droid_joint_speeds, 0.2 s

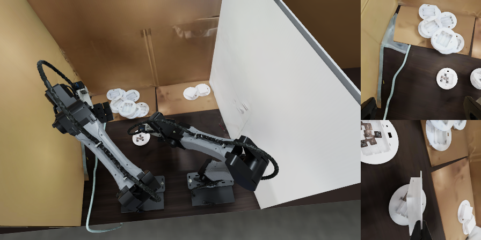R joints 50 66 37 -25 19 -39, 231 39 118, 61 22 -76, 79 -20 58, 1. L joints 39 62 85 -80 13 21, 202 264 313, 55 15 -82, 25 -97 0, 93. Camera -182 -25 923, 48 -2 -88, -9 -100 -3

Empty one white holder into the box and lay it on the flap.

[0.34, 0.10, -0.01, 0.24, -0.12, 0.13, 1.00, 0.00, 0.00, 0.00, 0.00, 0.00, 0.00, 0.00]
